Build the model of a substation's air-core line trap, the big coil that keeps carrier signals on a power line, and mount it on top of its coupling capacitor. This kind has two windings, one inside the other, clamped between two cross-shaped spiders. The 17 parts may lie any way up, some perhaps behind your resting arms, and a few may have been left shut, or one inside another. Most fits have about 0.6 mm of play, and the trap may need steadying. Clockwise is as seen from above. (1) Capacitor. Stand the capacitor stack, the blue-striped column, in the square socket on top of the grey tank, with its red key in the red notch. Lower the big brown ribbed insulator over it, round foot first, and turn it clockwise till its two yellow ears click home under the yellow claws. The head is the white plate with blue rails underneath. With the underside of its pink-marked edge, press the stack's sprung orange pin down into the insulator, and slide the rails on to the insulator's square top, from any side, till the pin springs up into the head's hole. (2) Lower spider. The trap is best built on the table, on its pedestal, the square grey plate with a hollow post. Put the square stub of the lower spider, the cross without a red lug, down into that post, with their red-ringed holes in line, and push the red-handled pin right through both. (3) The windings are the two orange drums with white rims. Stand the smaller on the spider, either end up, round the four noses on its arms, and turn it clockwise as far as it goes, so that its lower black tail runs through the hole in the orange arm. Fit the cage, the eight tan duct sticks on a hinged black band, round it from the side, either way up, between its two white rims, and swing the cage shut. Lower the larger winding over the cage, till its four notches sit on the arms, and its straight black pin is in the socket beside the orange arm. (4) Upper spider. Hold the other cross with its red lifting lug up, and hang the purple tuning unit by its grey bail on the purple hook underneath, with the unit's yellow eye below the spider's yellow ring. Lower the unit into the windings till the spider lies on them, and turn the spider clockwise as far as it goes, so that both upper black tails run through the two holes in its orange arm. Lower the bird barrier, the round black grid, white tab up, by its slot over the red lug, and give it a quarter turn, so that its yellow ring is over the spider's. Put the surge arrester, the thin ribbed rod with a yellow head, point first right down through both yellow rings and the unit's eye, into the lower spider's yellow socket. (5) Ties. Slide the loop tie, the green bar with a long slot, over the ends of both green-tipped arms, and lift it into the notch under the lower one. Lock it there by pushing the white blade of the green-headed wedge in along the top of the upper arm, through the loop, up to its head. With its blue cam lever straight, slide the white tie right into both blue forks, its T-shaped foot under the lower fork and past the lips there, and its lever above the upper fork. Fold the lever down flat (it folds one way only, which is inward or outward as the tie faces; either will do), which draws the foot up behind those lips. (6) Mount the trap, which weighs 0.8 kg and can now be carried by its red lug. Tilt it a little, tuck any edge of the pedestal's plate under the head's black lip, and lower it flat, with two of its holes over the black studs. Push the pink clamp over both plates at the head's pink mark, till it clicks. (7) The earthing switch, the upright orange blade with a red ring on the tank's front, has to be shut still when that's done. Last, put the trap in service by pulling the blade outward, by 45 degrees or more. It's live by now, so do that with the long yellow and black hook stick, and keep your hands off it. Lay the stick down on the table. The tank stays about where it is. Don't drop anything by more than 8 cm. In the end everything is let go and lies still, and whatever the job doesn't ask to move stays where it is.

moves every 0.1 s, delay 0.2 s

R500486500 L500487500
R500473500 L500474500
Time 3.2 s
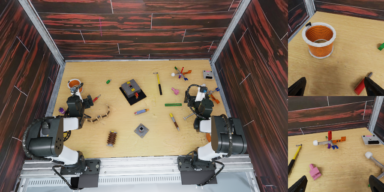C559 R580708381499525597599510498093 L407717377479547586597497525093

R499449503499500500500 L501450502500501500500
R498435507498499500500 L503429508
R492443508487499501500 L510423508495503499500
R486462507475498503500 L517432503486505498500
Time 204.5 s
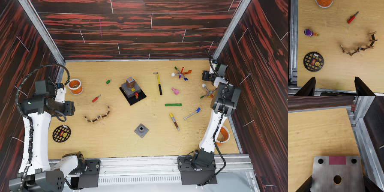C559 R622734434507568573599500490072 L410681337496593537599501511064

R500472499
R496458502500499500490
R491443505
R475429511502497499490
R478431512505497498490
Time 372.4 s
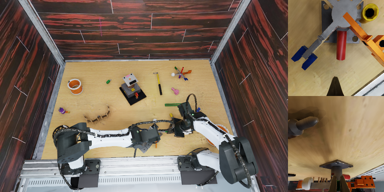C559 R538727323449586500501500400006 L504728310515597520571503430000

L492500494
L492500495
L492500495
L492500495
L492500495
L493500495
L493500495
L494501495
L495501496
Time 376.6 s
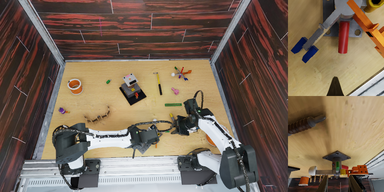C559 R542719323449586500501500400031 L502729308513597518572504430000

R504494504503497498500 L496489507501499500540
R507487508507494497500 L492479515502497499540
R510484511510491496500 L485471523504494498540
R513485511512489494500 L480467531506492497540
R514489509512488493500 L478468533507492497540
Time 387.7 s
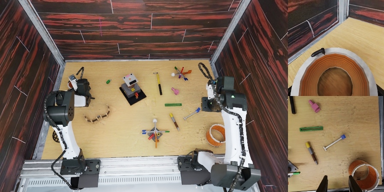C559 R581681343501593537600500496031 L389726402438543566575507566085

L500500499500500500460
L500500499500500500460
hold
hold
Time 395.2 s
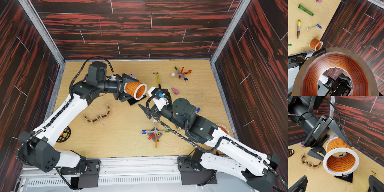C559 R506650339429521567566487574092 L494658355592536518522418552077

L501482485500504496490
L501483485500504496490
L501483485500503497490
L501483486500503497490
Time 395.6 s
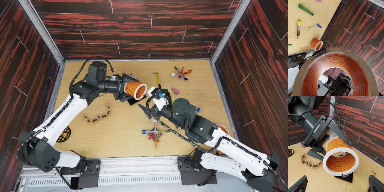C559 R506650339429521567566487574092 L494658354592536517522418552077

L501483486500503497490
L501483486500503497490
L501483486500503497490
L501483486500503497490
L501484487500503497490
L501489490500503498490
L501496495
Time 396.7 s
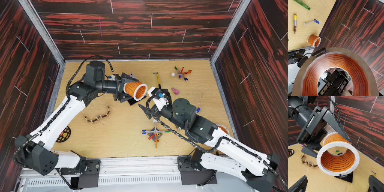C559 R506650339429521567566487574092 L495653351593533515521417551077

L501502500
L501502500
R499500502 L501502500
R498500505 L501502500
R498500505 L501503500
R496501507 L501503500
R495501508 L500503500
R495500509 L500503501
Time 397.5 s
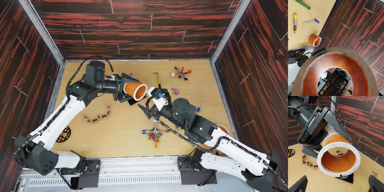C559 R505650339428521566565487575092 L495653351593533515522417551077

R495499510 L500503501
R495497510 L500503501
R495495510 L500503501
R495494510 L500503501
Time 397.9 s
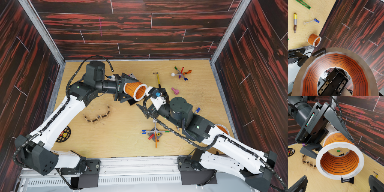C559 R503652340428523566565487575092 L495653351593533515522417551077

R494493510 L500503501
R496491509502501502500 L500503501
R495490509502501503500 L500503501
R495489510502501503500 L500503501
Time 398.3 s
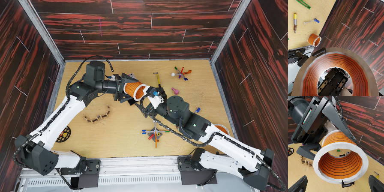C559 R501654342428524566565487575092 L495653350593533515522417551077

R496490509502501502500 L500503501
R495491510 L501503501
R495490510 L501503501
R495489509502501502500 L500502501
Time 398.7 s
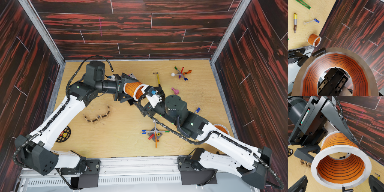C559 R500654343428523566565487575092 L495653351593533515522417551077

R495490509502501502500 L500502501
R495490509502501502500 L501502501
R495489509502500502500 L501502501
R495489509 L500502501
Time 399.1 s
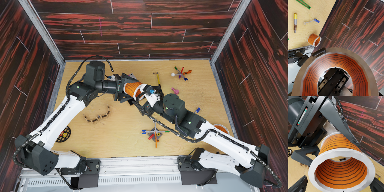C559 R498655345429523566565487575092 L495653351593533514522417551077

R497489507 L501502501
R498489506502501502500 L501502501
R499489505 L501502501
R500490505 L501502501
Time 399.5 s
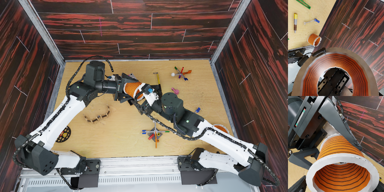C559 R497655346428523566564487575092 L495653350593533514522417551077

R500490505 L501502501
R500491505 L500502501
R500490505
R500491505
R500490505
R500490505
R500490505
R500491505
R500491505
R500492504
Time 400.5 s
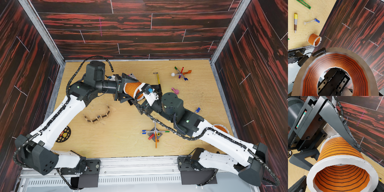C559 R497654346428522566565487575092 L495654351593533514522417552077

R500494504
R500494504
R500494504
R500494504
R500494504
R500494504
R501494504
R501494504
R501495503
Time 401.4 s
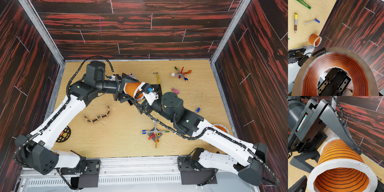C559 R497654346428522566565487575092 L495654351593533514522417552077

R500496502
R500496502
R500497502
R500498502
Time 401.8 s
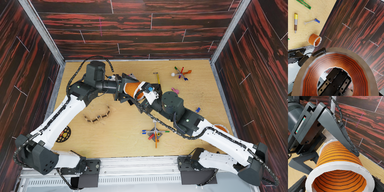C559 R497653347428521566565487575092 L495654351593533514522417552077

R500499501500500500460
R500499501500500500460
R500499500500499501460
R500499500500500501460
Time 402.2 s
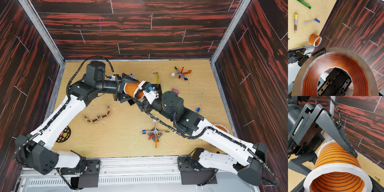C559 R497653347429521567566487574082 L495654351593533514522417552077

R499499500500500501460
R500499499
R500499500
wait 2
L499504502499498501490
L498507504498497502490
L498507504498497502514
L498507504498497502512
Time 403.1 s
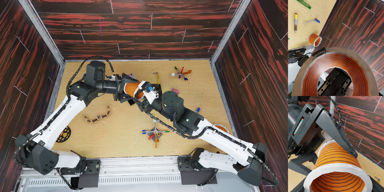C559 R497653347429521567566487574082 L495654351593533514522417552077

L498507503498497502511
L499505503499498502500
L499504502
L499503502
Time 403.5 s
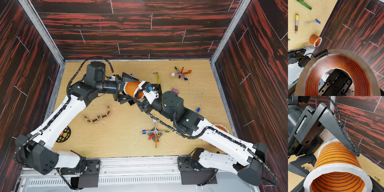C559 R497653347429521567566487574082 L495655351593534515522417552088

L494502502
L489500501498498501500
L483498499
L479496496497499501500
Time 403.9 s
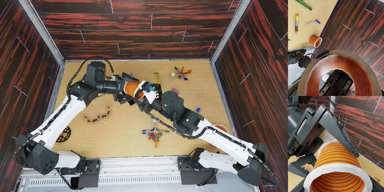C559 R497652347429521567566487574082 L494655351593534515522417552088

L482495493
L485493490
L487493490497502500500
L487492490497502500500
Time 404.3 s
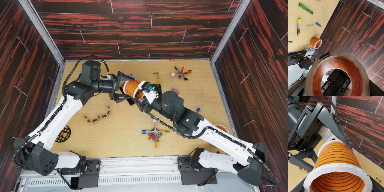C559 R497652347428521566565487575082 L489655352592535517521417552088

R502500502 L487492491497501500500
R502500502 L488491490
R502499502 L488491490
R502499502 L488491490497501500500
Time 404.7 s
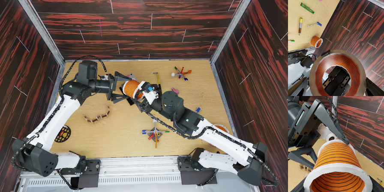C559 R496652347427521565564487576082 L486654352592535517522418552088

R502499502 L491492491497501500500
L494492492
L497492492
L498492492
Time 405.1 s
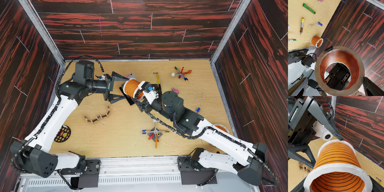C559 R497652347428521566565487575082 L484653351592535517522418553088

L498492493
L498492493
L498493493
L498493493
L498492493
L498492493
L498492493
L498493493
L498493493
L498493494
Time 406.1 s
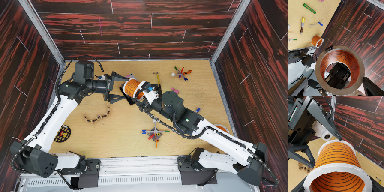C559 R497652347428521566565487575082 L484653351592536516522419554088

L498494495
L498494495
L498494495
L498494496
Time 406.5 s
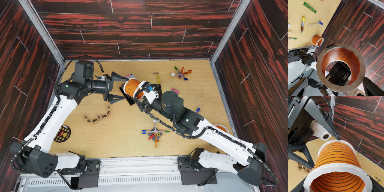C559 R497652347428521567566487574082 L484653350592536516522419554088

L498494496
L499494497
L499495498
L499495498
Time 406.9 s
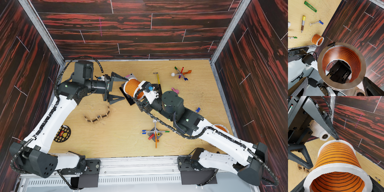C559 R497652347429521567566487574082 L483653350592536515522419555088

L499495498
L499495498
L499495498
R499500497499499499490 L500495499
R499500496497498498490 L500496499
R499502496496499498490 L500497500
R499504495494499497490
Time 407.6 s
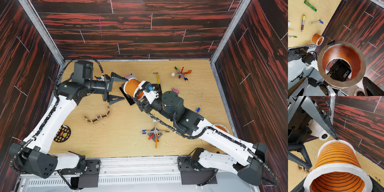C559 R497652347429521567566487574082 L483652349592536515522419555088

R498509496493499496490
R498512496492499496490
R498515497491499496490
R498518497491499495490
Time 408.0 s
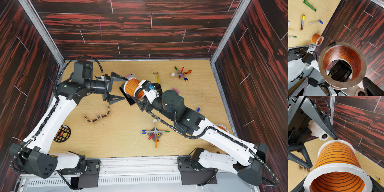C559 R497651347429522567566488574082 L483652349592535515522419555088

R497518497490499495490 L488495502503500500460
R497517496491499495490 L476491503505500501460
R497517496491499495490 L466488498512503500478
R498517495491499495490 L464489488517506499500
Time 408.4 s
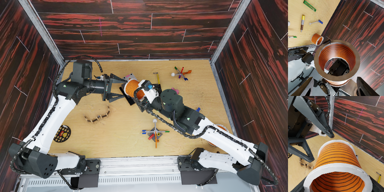C559 R497653347430527566566491574082 L481651350592535516521419554059

R498518496490499495490 L474500479520510500500
R498518495490499495490 L484506475522512500500
R498518495490499495490 L495519476522514501500
R498518495491499495490 L500530479521513501500
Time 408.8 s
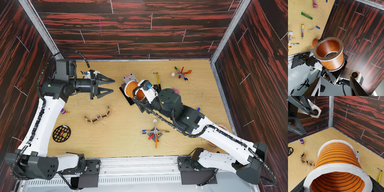C559 R498656347431532565566493574082 L470646348593532521522410537048

R498518495491499495490 L504537484522512502500
R498518495491499495490 L506538488524511503500
R499518495490499495490 L509537491527511503500
R499518494490499495490 L511538492528512502500
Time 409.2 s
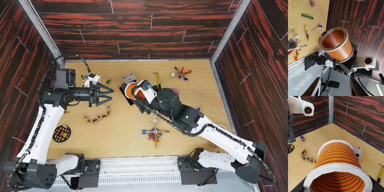C559 R498658347432538563567495574082 L469653341594530517527405516048

R499518494490500495490 L513541493528512502500
R500520493489500494490 L513542494529511502500
R500522493488500494490 L514542495530511502500
R501524493487500493490 L513542495531510503500
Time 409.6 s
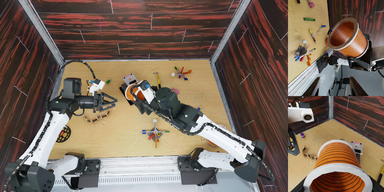C559 R498661346434543562567498574082 L472665337595529513530405491048

R503527491485501492490 L513542497531509503500
R504530490483501491490 L512543497532509503500
R506534487481502490490 L511543498532508502500
R508538485478503488490 L511543499532508502500
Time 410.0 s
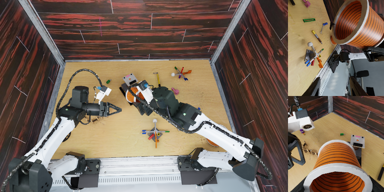C559 R498664346437550559569501573082 L476678334596528508529411465048

R511541482476504487490 L511543500531507502500
R513543481475505486490 L511543500531507502500
R517543478474506485490 L509541499531507502500
R519543476474507484490 L509539499531507502500
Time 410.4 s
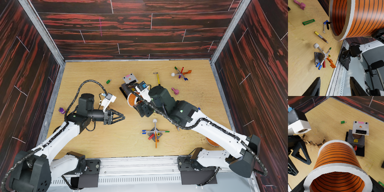C559 R499671344443564552571507570082 L479690331596527506526424440048

R521541474474507484490 L509537498532507501500
R524540472473508483490 L509538497532508501500
R527539470473509482490 L508536496531507501500
R529538468472510481490 L508534496532507501500
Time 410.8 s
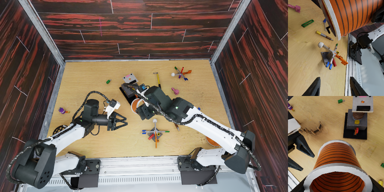C559 R503680340454579542577512562082 L482701329596527504520442421048

R532536466472511480490 L509532495532507500500
R535534465472512479490 L510531494532507500500
R537531463472512478490 L513530494531507500500
R538529461473512477490 L515527494531507499500
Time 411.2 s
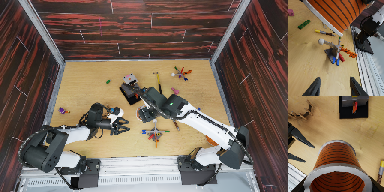C559 R508688336468590529584513552082 L484711327596527501512463408048

R537527463475511478490 L519522496528505499500
R535524465478509480490 L520518496524503499500
R530519469481507483490 L517511498519501499500
R525519474485505486490 L513507501513498499500
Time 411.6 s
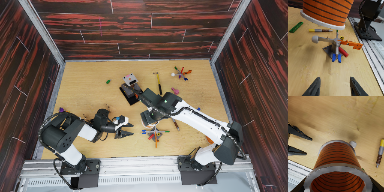C559 R514694330484598515591509540082 L490720324596528498502486401048

R522521478487503488490 L510504503509497499500
R520523479488501488490 L509504502506497499500
R520524480489501489490 L508505502504497500500
R518520482490501490490 L505505502502496500500
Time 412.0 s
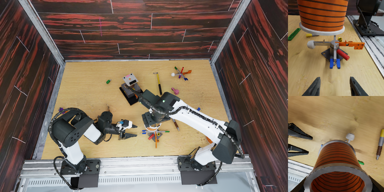C559 R516697328489599509593507535082 L495721323596527499499498400048

R516519483490500491490 L503505503501496500500
R516519483491500491490 L501505502500496501500
R516521483491500491490 L500506501500497501500
R517522483490500490490 L500505501500497501500
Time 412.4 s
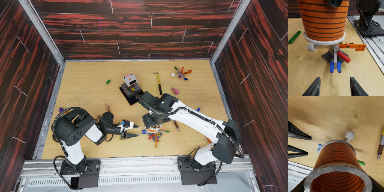C559 R517699327491599508594506535082 L496721323597526500499501400048

R516517483491500491490 L500505501
R516515484491500491490 L499506501499497501500
R517513483491500491490 L499506500499497501500
R518513482491500491490 L500506500499497501500
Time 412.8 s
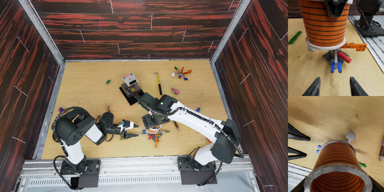C559 R517702327491599508594506535082 L496721323597525500500502400048

R518513482490500490490 L499507500499497502500
R518512482490500490490 L499507500499497502500
R518511482490500490490 L499507500498497502500
R518511482490500490490 L499507499498498502500
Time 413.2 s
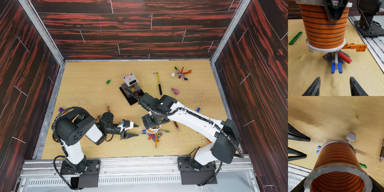C559 R516702327490599508594506535082 L496721324597525500500502400048

R518511482491500490490 L499507499498498502500
R518511482491500490490 L499507499498498502500
R518511482490500490490 L499507499498498502500
R518511482491500490490 L499507499498498502500
R518511482490500490490 L499507500498498502500
R518511482490500490490 L499507499498498502500
R518511482491500490490 L499505499
R518511482491500490490 L499503499
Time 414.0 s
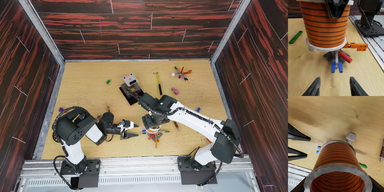C559 R516702327490599508594506535082 L496722324597526501501502400048

R518511482491500491490 L499503499
R518511482491500490490 L499503499
R518511482491500490490 L499503498
R518511482491500490490 L499503498
R518511482491499490490 L499503498
R518511482491499490490 L499503498
R518511483491499491490 L499503499
R518510483491500491490 L498502499
R518510483491499491490 L498501499
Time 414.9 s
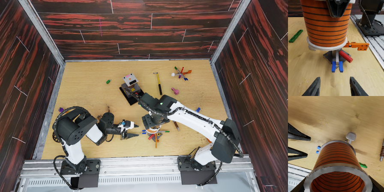C559 R516703327491599508594506534082 L497722324596527502501501400048

R517509483491499491490
R517509483491499491490 L501502499
R517509483491499491490 L504503498
R517509484492499491490 L507503498
R517508484492499491490 L508501499
R517508484492500491490 L508499502
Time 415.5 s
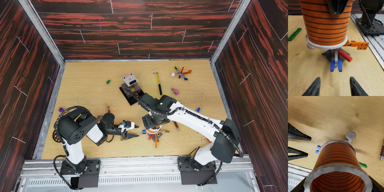C559 R517703327491599507594506534082 L497724323596528501501500400048

R517509484492500491490 L509498504502499498500
R517509484492499491490 L510497505502499498500
R517509484492499491490 L511497505502499498500
R517508484492499491490 L511497504503499498500
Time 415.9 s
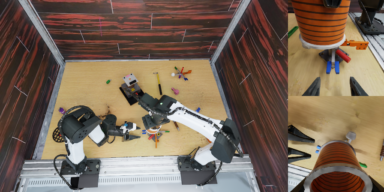C559 R517703327491599507594506534082 L499725322596528500501499400048

R517508484492499491490 L509497504502499498500
R517509484492499491490 L509497504
R517508484492499491490 L510497505502499498500
R517509484492499491490 L511497505502499498500
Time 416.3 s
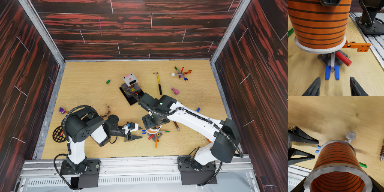C559 R517703327491599507594506534082 L502726322596528500501499400048

R517508484492499491490 L510497504502499498500
R517508484492499491490 L509497504502499498500
R517508484492499491490 L506496504502499498500
R517509484492499491490 L504496505502499498500
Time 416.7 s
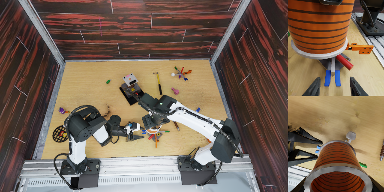C559 R517703327491599507594506534082 L504726322596528501501499400048

R517509484492499491490 L503495505502499498500
R515508485492500492490 L503495504502499498500
R514507486493500493490 L503495504502499498500
R514506487493499493490 L502495504502500498500
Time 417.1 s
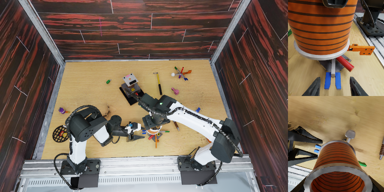C559 R517703326493600506594505534082 L505726322596528501501499400048

R513506487493499493490 L502496503
R513506487494499494490 L502496503502500498500
R513505487494500494490 L502495503502500498500
R513505487494500494490 L502495503502500498500
R512505488494499494490 L502495503502500498500
R512505488494499494490 L502495503502500498500
